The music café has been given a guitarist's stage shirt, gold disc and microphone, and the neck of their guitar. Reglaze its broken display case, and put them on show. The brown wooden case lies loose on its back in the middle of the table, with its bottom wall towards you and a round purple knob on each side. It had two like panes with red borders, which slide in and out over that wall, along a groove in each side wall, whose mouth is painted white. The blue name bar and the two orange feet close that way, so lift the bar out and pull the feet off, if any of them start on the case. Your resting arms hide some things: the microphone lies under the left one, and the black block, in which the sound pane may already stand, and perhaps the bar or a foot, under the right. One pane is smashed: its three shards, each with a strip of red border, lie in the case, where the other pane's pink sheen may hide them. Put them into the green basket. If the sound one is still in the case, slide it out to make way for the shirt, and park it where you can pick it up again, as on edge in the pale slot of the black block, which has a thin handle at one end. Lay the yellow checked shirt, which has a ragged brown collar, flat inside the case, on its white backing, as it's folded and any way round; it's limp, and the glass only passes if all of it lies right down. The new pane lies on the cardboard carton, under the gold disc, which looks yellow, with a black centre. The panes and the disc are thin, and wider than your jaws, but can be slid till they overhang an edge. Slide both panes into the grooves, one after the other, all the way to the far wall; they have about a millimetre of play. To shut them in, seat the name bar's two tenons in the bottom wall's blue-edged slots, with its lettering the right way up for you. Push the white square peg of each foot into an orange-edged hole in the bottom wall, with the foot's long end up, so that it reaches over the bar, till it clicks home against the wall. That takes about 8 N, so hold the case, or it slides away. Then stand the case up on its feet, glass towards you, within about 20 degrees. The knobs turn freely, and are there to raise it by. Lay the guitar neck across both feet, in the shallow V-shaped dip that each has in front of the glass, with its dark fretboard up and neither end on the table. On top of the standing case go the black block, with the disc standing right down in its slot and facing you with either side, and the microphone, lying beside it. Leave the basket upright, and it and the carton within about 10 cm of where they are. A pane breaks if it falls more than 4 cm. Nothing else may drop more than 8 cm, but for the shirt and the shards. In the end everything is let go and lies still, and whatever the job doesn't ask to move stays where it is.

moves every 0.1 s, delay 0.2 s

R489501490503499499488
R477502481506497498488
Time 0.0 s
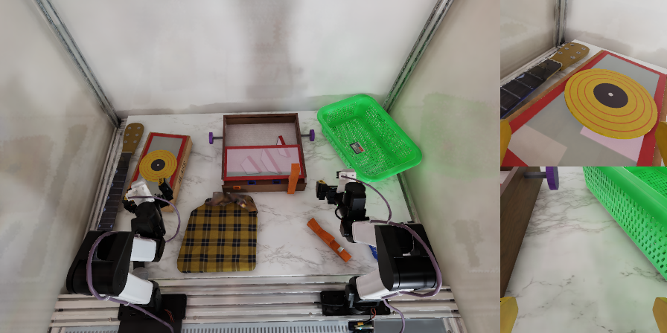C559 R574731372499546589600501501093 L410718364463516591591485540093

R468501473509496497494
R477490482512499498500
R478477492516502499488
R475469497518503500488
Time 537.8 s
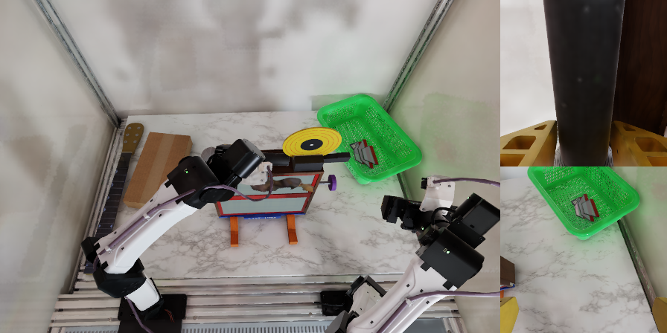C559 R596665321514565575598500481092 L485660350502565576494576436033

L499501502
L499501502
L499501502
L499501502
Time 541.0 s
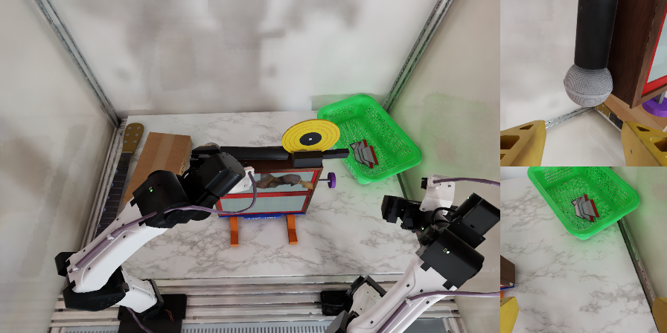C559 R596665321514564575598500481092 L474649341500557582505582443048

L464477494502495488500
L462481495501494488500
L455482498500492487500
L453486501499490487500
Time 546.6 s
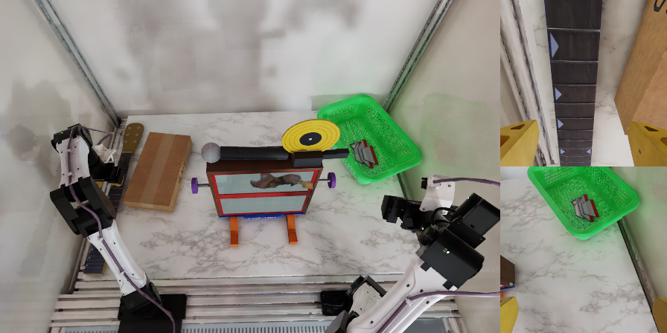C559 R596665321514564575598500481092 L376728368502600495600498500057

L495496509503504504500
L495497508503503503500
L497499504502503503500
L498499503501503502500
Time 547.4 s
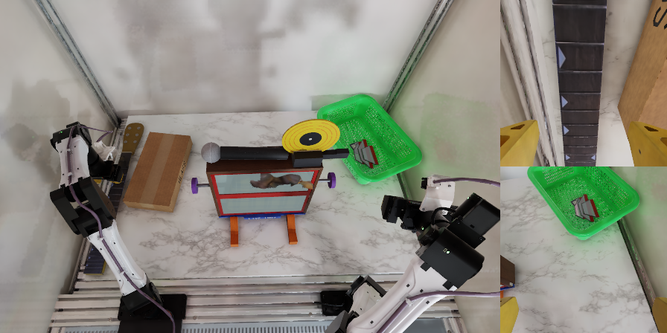C559 R596665321514564575598500481092 L374728371500600499600500498057

hold
L496514502501499502500
L492526506503499503500
L493528507503499502500
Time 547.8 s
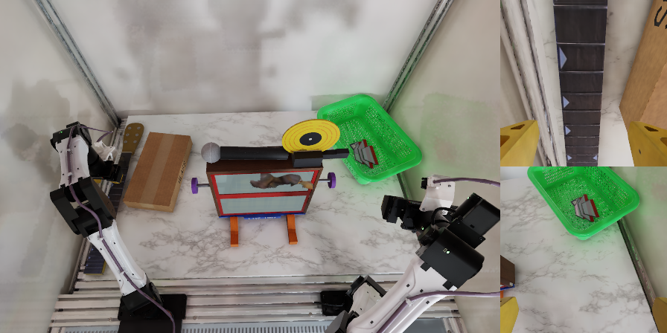C559 R596665321514564575598500481092 L374728371499600500600501497057

L495524505502499502500
L497521503501499501500
L500524498
L501524496
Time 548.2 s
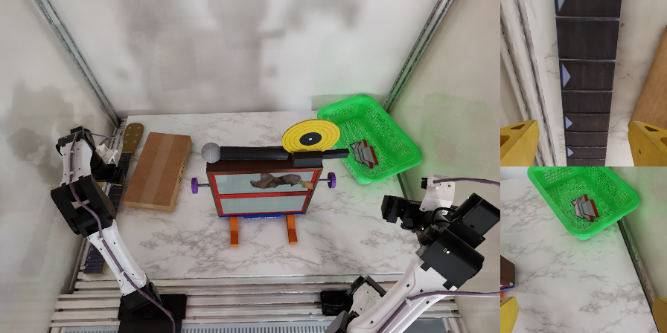C559 R596665321514564575598500481092 L373735372498600501600502497057

L501522497
L500519497
L500517498499499499500
L501516497
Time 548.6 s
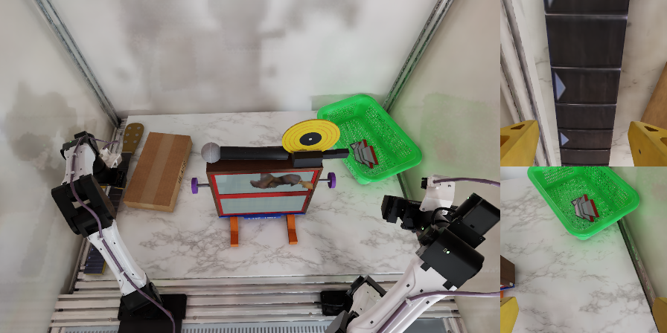C559 R596665321514564575598500481092 L373740372498600501600502497057

L501516496497499498500
L502518493497499498500
L503518493497499498500
L502514494497499498500
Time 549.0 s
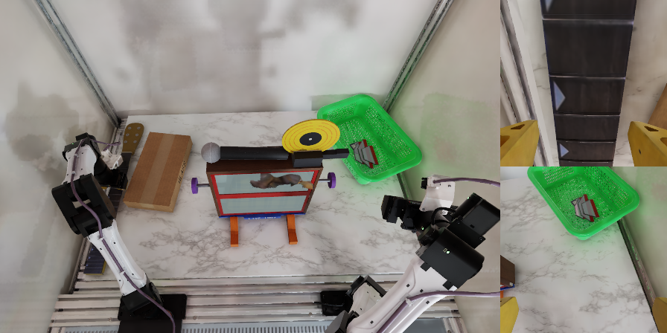C559 R596665321514564575598500481092 L373743372498600501600502497057

L501510496
L501508496
L501507496
L501506497
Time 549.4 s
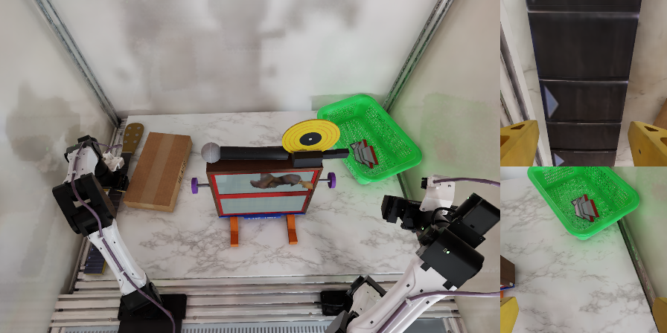C559 R596665321514564575598500481092 L374745371498600500600502497057

L501506497
L501506497
L501504497
L501502497
L501501497
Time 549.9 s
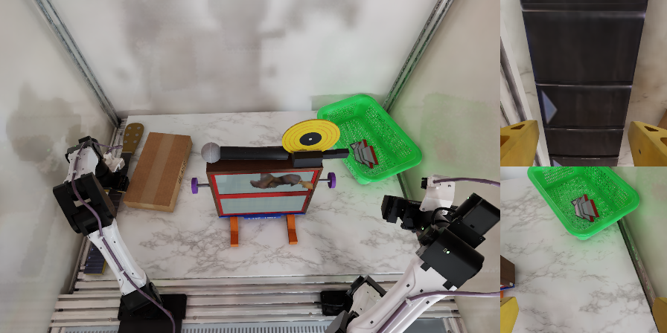C559 R596665321514564575598500481092 L374746371498600499600501497057

L501501498
hold
hold
hold
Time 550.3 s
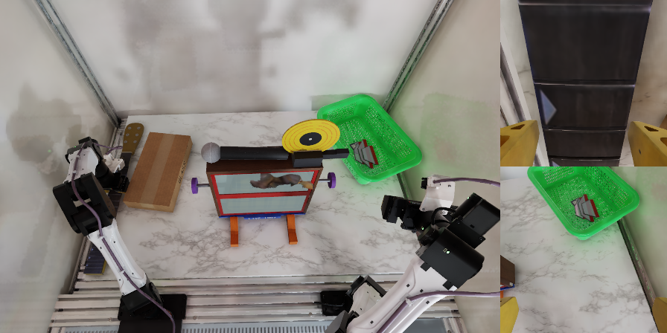C559 R596665321514564575598500481092 L374746370499600499600501498057

L500502500
L500504501501500500500
L500504500
L501503500500500500500
L501500501500500500489
L501499502501500500489
L501499502501500500494
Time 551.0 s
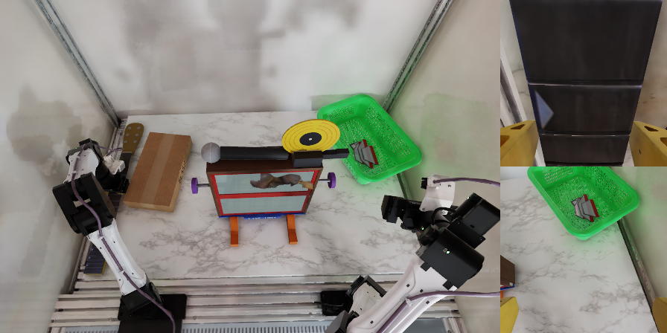C559 R596665321514564575598500481092 L373748370499600498600501498052

L501498502
L501498502
L501498502
L501498502501500500488
L501498502500500500488
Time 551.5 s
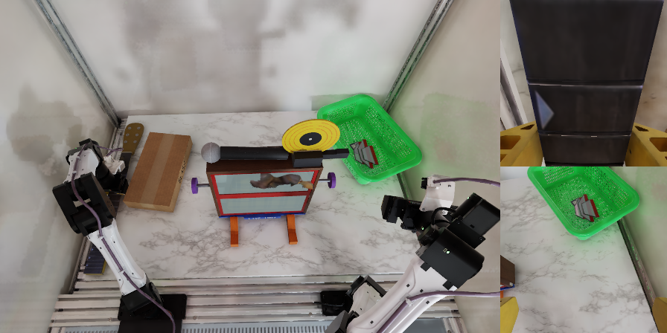C559 R596665321514564575598500481092 L373748369499600498600501498047

L502498499499500499489
L504498497498500499489
L505485495497500498489
L506473493496500497490
L507460495498501497490
L508448498501502497490
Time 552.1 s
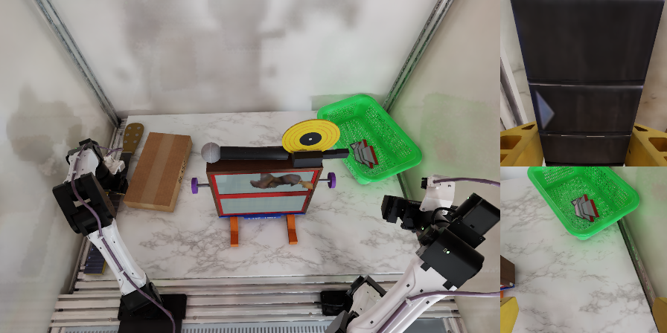C559 R596665321514564575598500481093 L374748369499600498600501498046

L518436504508507496490
L527424509515512495490
L524430509515511496490
L531417509519514497490
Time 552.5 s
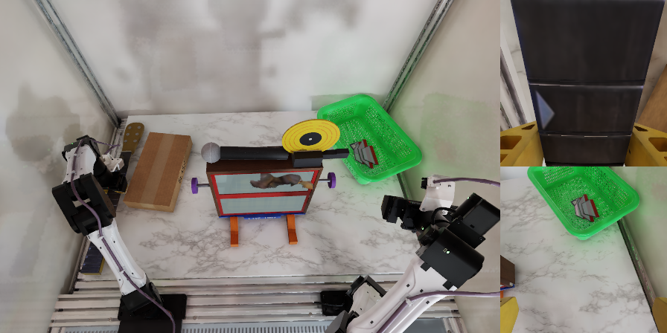C559 R596665321514564575598500481093 L376742368504600495600496498046

L525430507516512498490
L531425505518514497490
L538420500519516495490
L532431499517513496490
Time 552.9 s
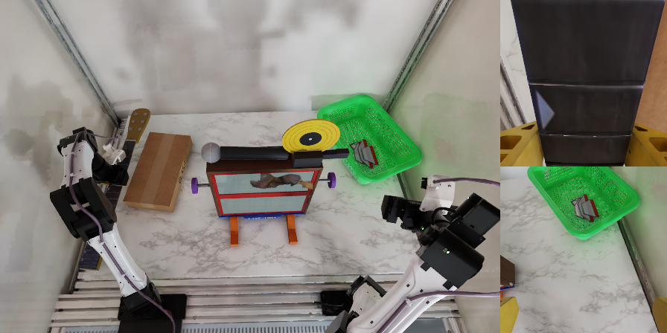C559 R596665321514564575598500481093 L382728370508600506599493487046

L538424496519515495490
L543421491521517495490
L536435491518515495490
L541431488520516495490
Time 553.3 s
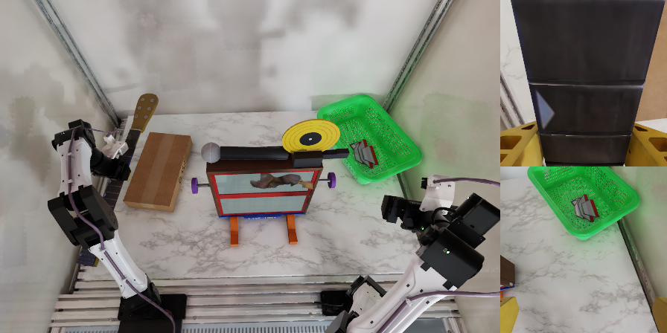C559 R596665321514564575598500481093 L389716370512598515597491477046

L545428485522518494490
L538440488519515495490
L543433485521517494490
L547430482524518493490
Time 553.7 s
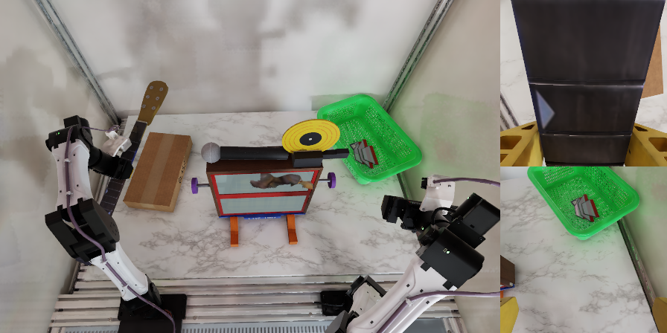C559 R596665321514564575598500481093 L399702366520595525592490463046

L539441485521515494490
L544436481523517494490
L549433476525519493490
L541445481522516494490
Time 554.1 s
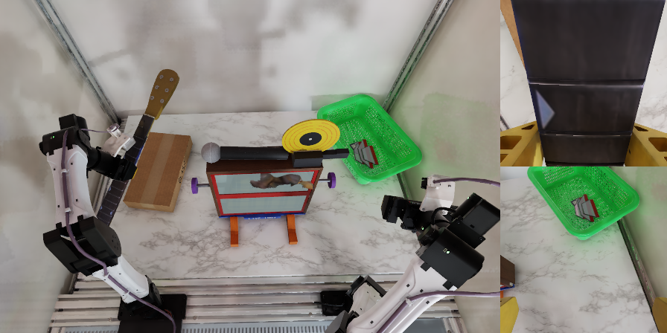C559 R596665321514564575598500481093 L408690361527591533588491452046

L546439476524518493490
L550437472526519493490
L556434466528522493490
L547443473525518494490
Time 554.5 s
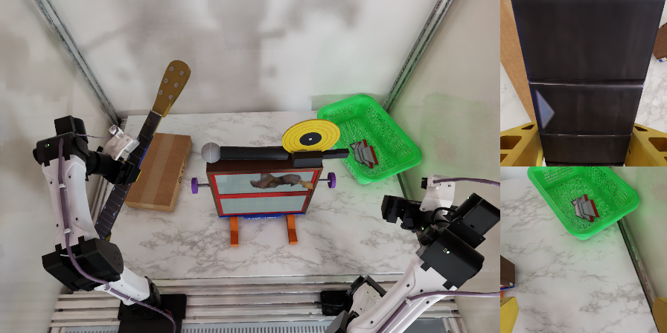C559 R596665321514564575598500481093 L416682355534586539582494443046

L544447474524517494490
L540453476523516495490
L541455475523517495490
L545454471524519496490
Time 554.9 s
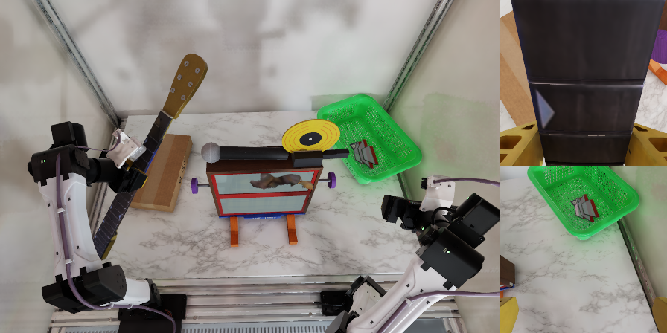C559 R596665321514564575598500481093 L426671347542579545574500432046

L547453468525520497490
L545456469524519497490
L545463469521520497490
L545470469519520497490
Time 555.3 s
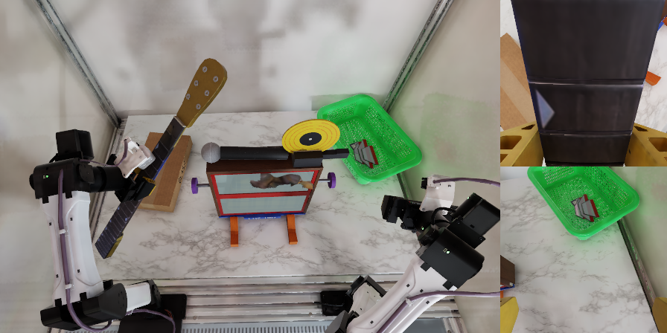C559 R596665321514564575598500481093 L437665338548574547563508422046

L547475468517521498490
L546483470514521499490
L542488473512519501490
L536494479510515502490
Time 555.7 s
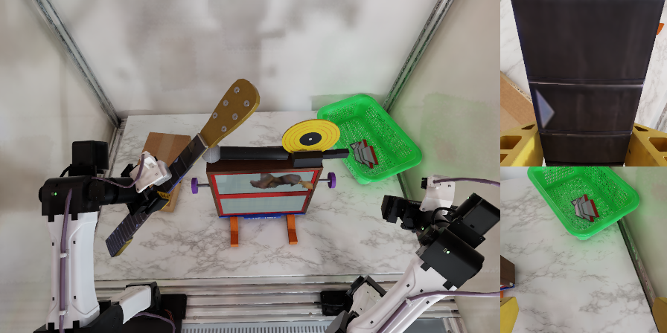C559 R596665321514564575598500481093 L450664328557573539545512412046

L531501486508512505490
L528505491508510506490
L525504497510508506490
L525506501510507506490
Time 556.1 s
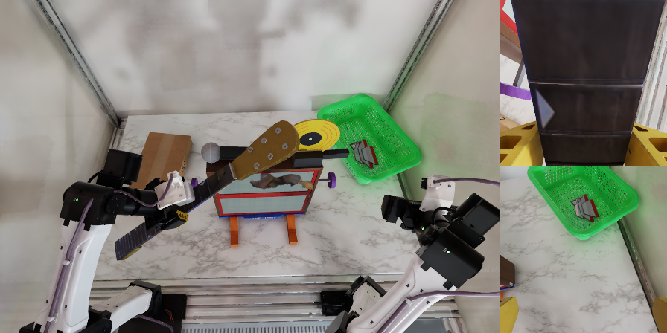C559 R596665321514564575598500481093 L460671319556579524529508405046

L526508504510506506490
L525508507510505505490
L527512511510504506490
L528514513510503507490
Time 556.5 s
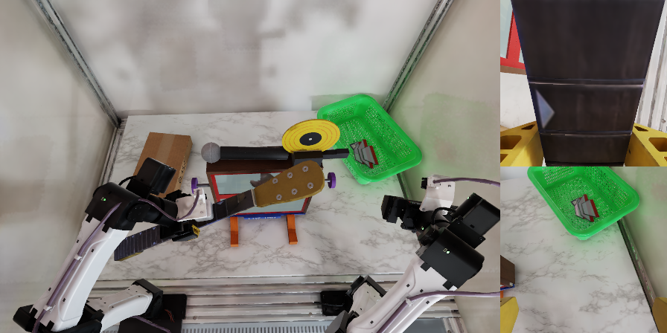C559 R596665321514564575598500481093 L467682313545589512514507401046

L529512513511503506490
L531513515511503506490
L532514516511502506490
L534515516511502506490
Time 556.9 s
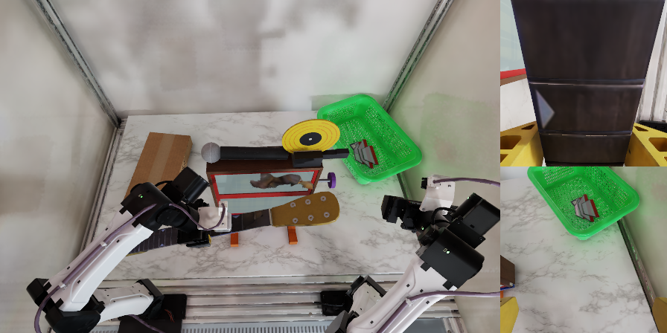C559 R596665321514564575598500481093 L472691311532594508506506400046

L536518517512501505490
L536518518512500504490
L537518520512500504490
L530507519511499500490
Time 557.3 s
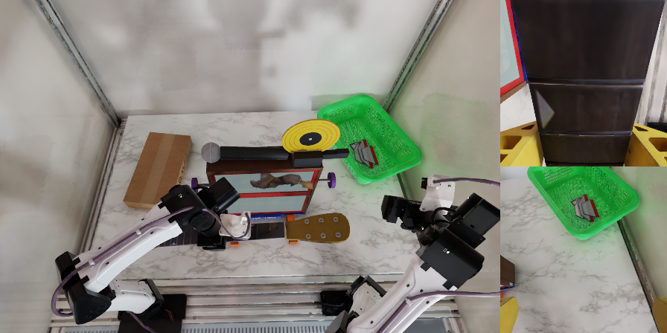C559 R596665321514564575598500481093 L481703312516598507498508400046

L530507522512498499490
L531506524513498499490
L536512525513498500490
L531505522511498499490
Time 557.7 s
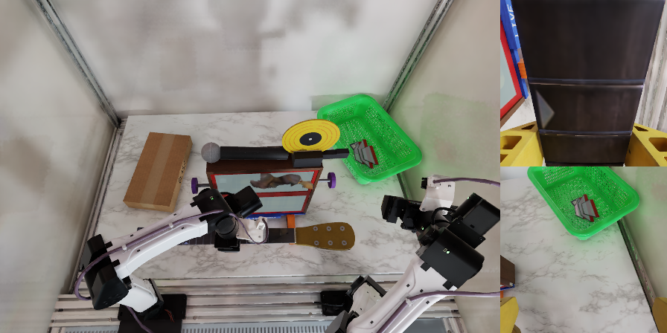C559 R596665321514564575598500481093 L487712314508599510497510401046

L533502526512497497490
L535498530513496495490
L539503534514496495490
L533498529513497495490
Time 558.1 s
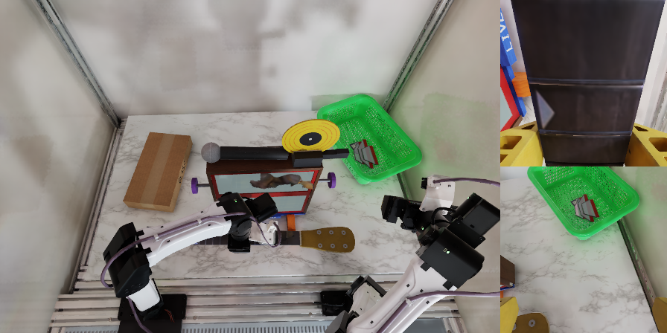C559 R596665321514564575598500481093 L492721317500599510497510401046

L531500529512497495490
L531498529512497495490
L532499531512497495490
L529495527512498495490
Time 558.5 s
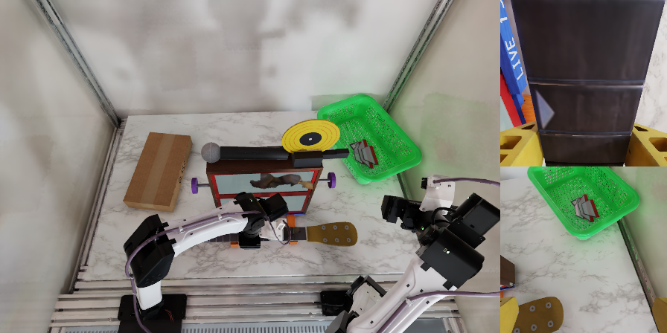C559 R596665321514564575598500481093 L499730322496599513500513401046

L522494523511499494490
L517492519510499494490
L514493518509500494490
L512493516508500495490
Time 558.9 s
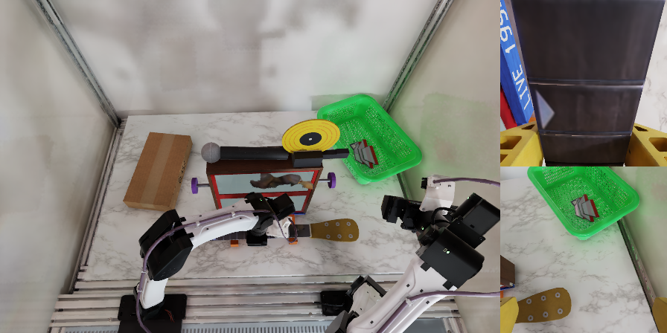C559 R596665321514564575598500481093 L503736326496599515502515401046

L508495515507500497490
L505496513506500498490
L503497512506500499490
L503497512506500499490
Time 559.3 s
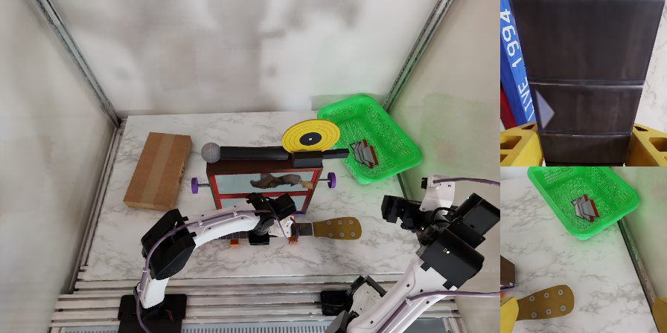C559 R596665321514564575598500481093 L505738327497599516502516401046

L502497513506500498490
L502497513506500498490
L503494513506500498490
L504491514507500498490
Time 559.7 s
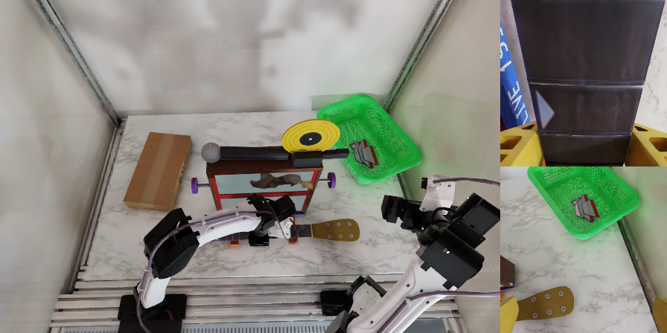C559 R596665321514564575598500481093 L504740327496599515502516401046

L504490514507500497490
L504489514507500497490
L504488513507500497490
L504487514507500498490
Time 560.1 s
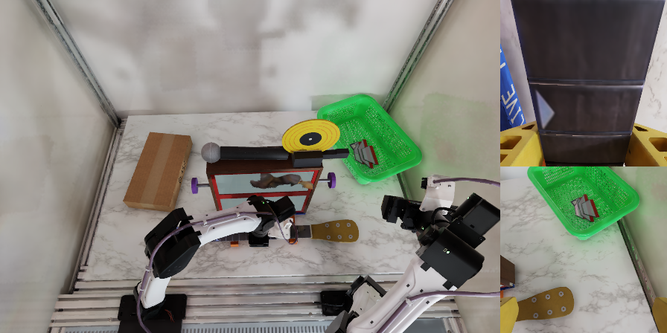C559 R596665321514564575598500481093 L504741327496599515502516401046

L503488513506500498490
L503488511505500498490
L504488508504501497490
L505489505503501497490
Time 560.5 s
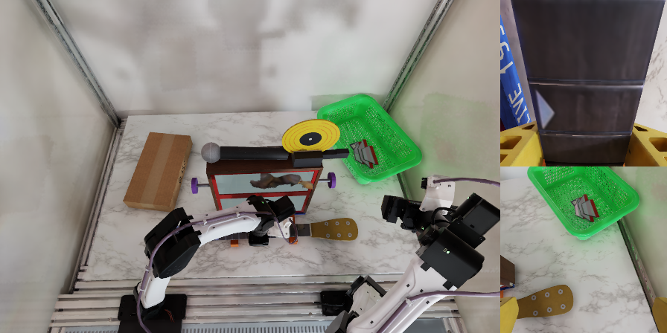C559 R596665321514564575598500481093 L504741329495598518502518402046

L506490503502501497490
L506490502502501497490
L505490501501500497490
L504492501
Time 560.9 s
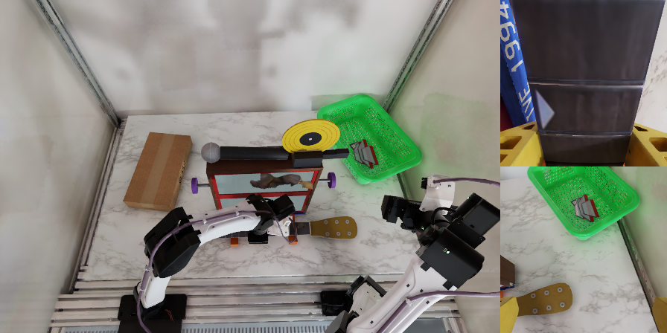C559 R596665321514564575598500481093 L504741330496598520502520402046

L503493500
L501496499
L500499498
L499501498
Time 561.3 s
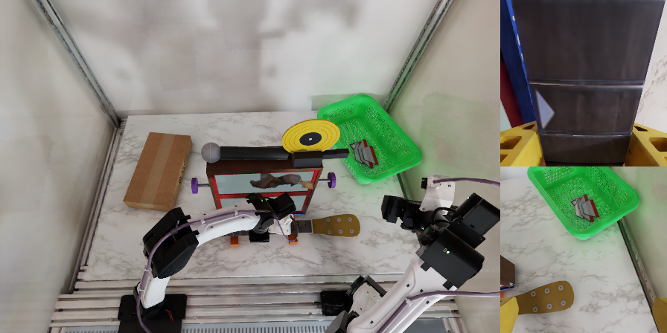C559 R596665321514564575598500481093 L505739330498598521502521402046

L499502498
L499502498
L500502498
L501503498500499500490
L502506499
L502510499
L501512499
L500515499
L499516499
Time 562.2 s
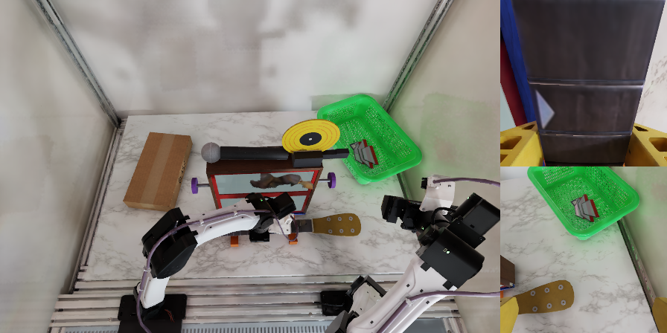C559 R596665321514564575598500481093 L506738331499598522502522402046

L497519497
L495522496498499502490
L494522495498499503490
L494520496498499503490
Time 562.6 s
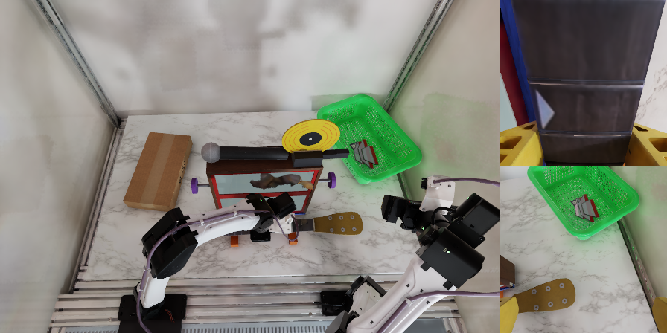C559 R596665321514564575598500481093 L506739331500597522503522403046

L496518496498499503490
L496517496498499503490
L495517496498499503490
L495517496498499503490
L495516497498499503490
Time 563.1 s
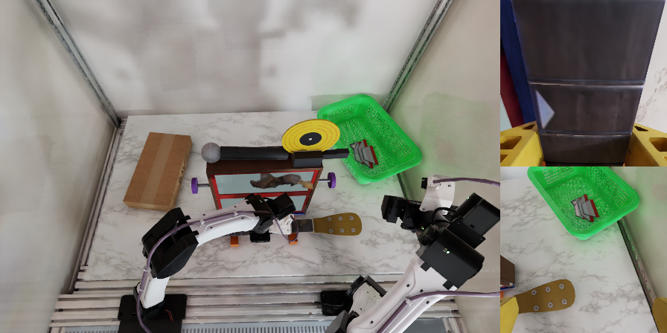C559 R596665321514564575598500481093 L506740331500597522503522403046

L496514497498500503490
L498511498
L499508499
L499504499
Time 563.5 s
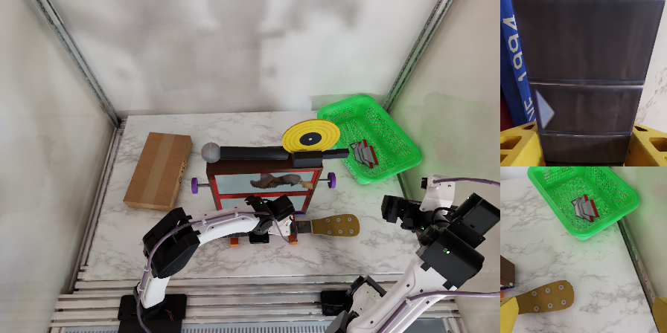C559 R596665321514564575598500481093 L505743330499598521503521402046

hold
hold
hold
L500503499
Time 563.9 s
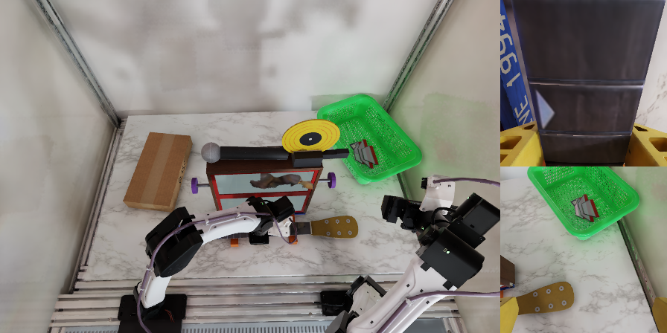C559 R596665321514564575598500481093 L505744330498598521503521402046

L500505499
L500506499
L499506499
L499505499
L499505499
L499504499
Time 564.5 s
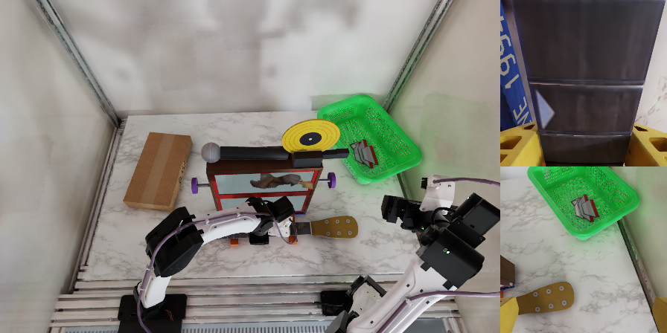C559 R596665321514564575598500481093 L505744330498598521503521402046

L499505499
L499504499
L500504499
L499504499
L500504499
L499504499
L500503498
L500503498
L499501498
L498500497
L499499498499500500514
L500499498499500500508
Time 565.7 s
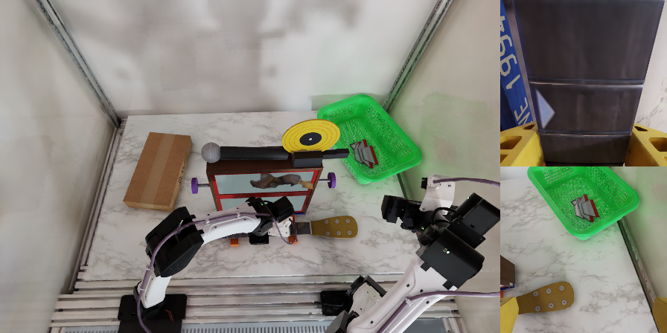C559 R596665321514564575598500481093 L505745331498598522503522402046

L500498498499500500506
L500497498
L496498495498500502500
L492498493497500504500
